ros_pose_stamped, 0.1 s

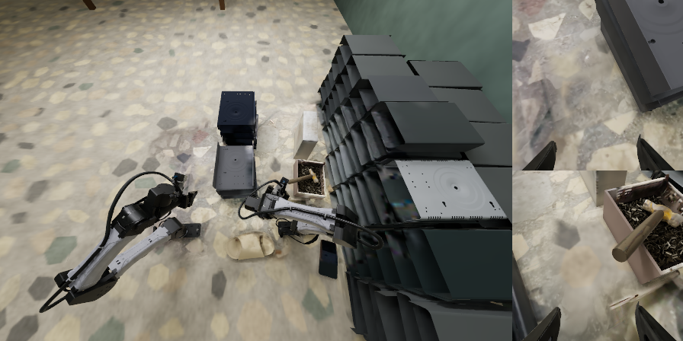R 177 -211 152, 67 -39 -63, -50 -86 0, 63. L 168 225 194, 62 -21 -75, -32 -95 1, 68. Camera -25 -86 853, 41 -1 -91, -2 -100 1
right_pose: {position: {x: 0.1766, y: -0.2107, z: 0.1515}, orientation: {x: 0.872, y: -0.235, z: 0.414, w: 0.112}}
right_gripper: {position: 0.0630}
left_pose: {position: {x: 0.1680, y: 0.2249, z: 0.1943}, orientation: {x: 0.924, y: -0.148, z: 0.347, w: 0.059}}
left_gripper: {position: 0.0677}

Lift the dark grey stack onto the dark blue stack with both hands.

right_pose: {position: {x: 0.1635, y: -0.1970, z: 0.1406}, orientation: {x: 0.881, y: -0.169, z: 0.433, w: 0.086}}
right_gripper: {position: 0.0636}
left_pose: {position: {x: 0.1612, y: 0.2110, z: 0.1722}, orientation: {x: 0.911, y: -0.110, z: 0.393, w: 0.051}}
left_gripper: {position: 0.0672}
